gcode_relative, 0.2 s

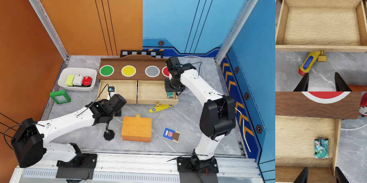R 374 -188 137, 26 -1 -97, 6 -100 3, 44. L 265 131 123, 64 2 -77, 2 -100 -1, 44. Camera -134 -26 905, 54 4 -84, 4 -100 -2

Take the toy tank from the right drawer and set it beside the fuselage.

T1 G91 G1 X1.2 Y0.2 Z-4.3 A-0.2 B0.1 C0.1 S44.0
